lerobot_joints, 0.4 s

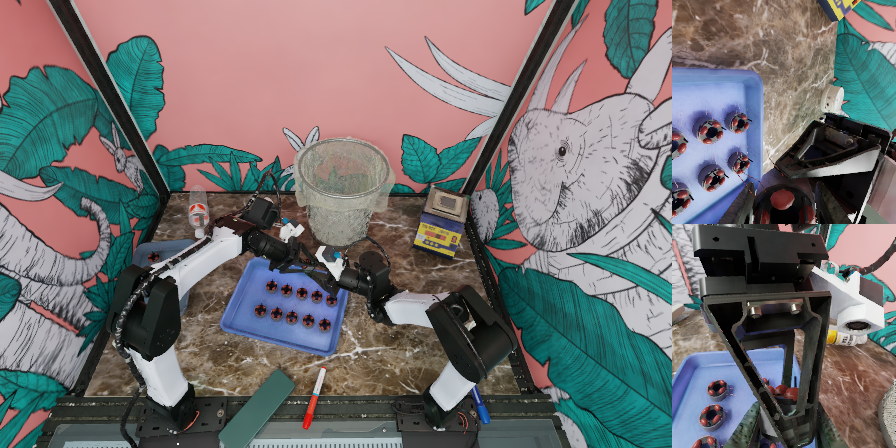R joints 34 95 38 47 -31 -10, 323 8 166, 43 89 -17, 90 -42 6, 35. L joints -29 104 83 -43 47 -30, 323 17 171, -5 -79 -62, -8 -61 79, 39. Camera -125 -23 900, 63 -4 -77, -1 -100 4
{"right_j1.pos": 34.2, "right_j2.pos": 95.2, "right_j3.pos": 37.6, "right_j4.pos": 46.5, "right_j5.pos": -30.8, "right_j6.pos": -9.6, "right_grip.pos": 38, "left_j1.pos": -29.2, "left_j2.pos": 104.2, "left_j3.pos": 82.6, "left_j4.pos": -43.2, "left_j5.pos": 46.8, "left_j6.pos": -30.0, "left_grip.pos": 43}

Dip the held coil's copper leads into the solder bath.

{"right_j1.pos": 34.5, "right_j2.pos": 95.1, "right_j3.pos": 37.5, "right_j4.pos": 46.6, "right_j5.pos": -30.5, "right_j6.pos": -9.5, "right_grip.pos": 25, "left_j1.pos": -29.3, "left_j2.pos": 104.6, "left_j3.pos": 83.3, "left_j4.pos": -43.8, "left_j5.pos": 46.4, "left_j6.pos": -29.8, "left_grip.pos": 60}
